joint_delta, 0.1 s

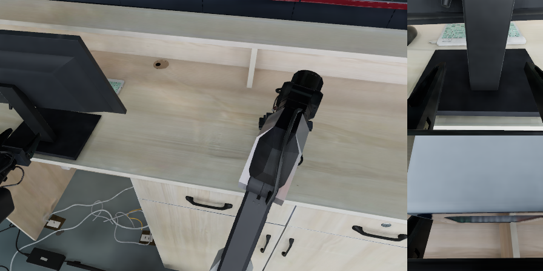R joints -26 127 -114 52 8 161, 432 -533 47, 47 -5 -88, 9 100 -1, 105. L joints -36 104 -24 -75 25 0, 370 160 101, 98 -18 -3, -19 -98 -2, 78. Camera -124 -321 690, 64 1 -77, 0 -100 -1

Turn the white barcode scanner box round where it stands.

R497494489517501498501 L500500500500500500501
